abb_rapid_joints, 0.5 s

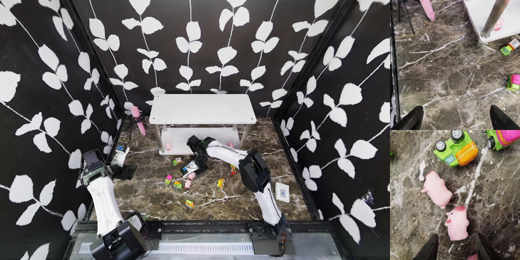R joints 45 128 102 -60 -19 -79, 273 52 46, -19 28 -94, 83 56 0, 46. L joints 35 60 51 -53 29 43, 246 378 180, 62 -15 -77, -25 -97 -1, 80. Camera -110 60 906, 63 -1 -78, 0 -100 1
T_ROB_R: MoveAbsJ [45.3,127.9,101.8,-60.1,-19.3,-79.1], vmax, fine, tool0;
T_ROB_R: g_MoveTo 45.7;
T_ROB_L: MoveAbsJ [34.5,59.7,51.1,-52.6,28.5,42.5], vmax, fine, tool0;
T_ROB_L: g_MoveTo 80.3;

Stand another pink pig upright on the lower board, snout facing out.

T_ROB_R: MoveAbsJ [46.3,130.1,100.5,-56.6,-19.0,-78.7], vmax, fine, tool0;
T_ROB_R: g_MoveTo 41.2;
